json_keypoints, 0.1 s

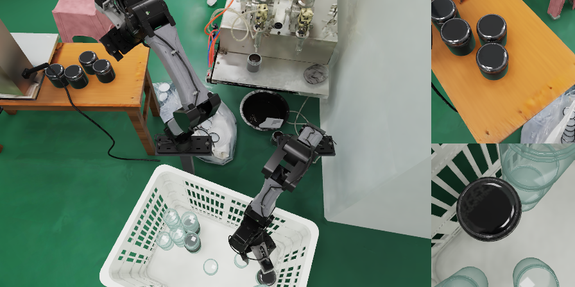R -381 -41 186, -53 -17 -83, -33 94 2, 78. L 140 376 705, 42 55 -72, 79 -61 0, 92. Camera -492 109 1302, 46 0 -89, 0 -100 0
{"right": {"points": [-317.5, -20.5, 285.9, -364.5, -86.9, 185.0, -397.1, 5.4, 187.0]}, "left": {"points": [88.9, 310.2, 791.3, 183.8, 341.7, 704.5, 95.4, 410.4, 705.0]}}

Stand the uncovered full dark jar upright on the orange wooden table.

{"right": {"points": [-326.2, -31.9, 272.3, -372.9, -106.6, 177.1, -412.6, -16.0, 176.8]}, "left": {"points": [88.6, 310.0, 791.4, 183.6, 341.5, 704.6, 95.2, 410.2, 705.0]}}
